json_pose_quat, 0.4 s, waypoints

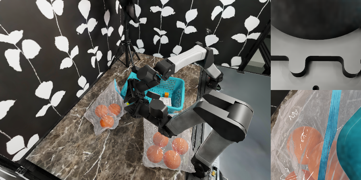R 411 191 129, 73 27 -63, -33 -66 -68, 38. L 405 222 106, 95 -29 -12, -29 -66 -69, 6. Camera 169 593 677, 31 -64 -70, -90 -45 0
{"right": {"position": [0.411, 0.191, 0.129], "rotation": [0.280, -0.848, 0.305, -0.330], "gripper": 0.038}, "left": {"position": [0.405, 0.222, 0.106], "rotation": [0.156, -0.644, 0.380, -0.646], "gripper": 0.006}}

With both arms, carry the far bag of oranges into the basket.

{"right": {"position": [0.439, 0.193, 0.110], "rotation": [0.273, -0.841, 0.326, -0.336], "gripper": 0.037}, "left": {"rotation": [0.155, -0.643, 0.380, -0.646], "gripper": 0.000}}
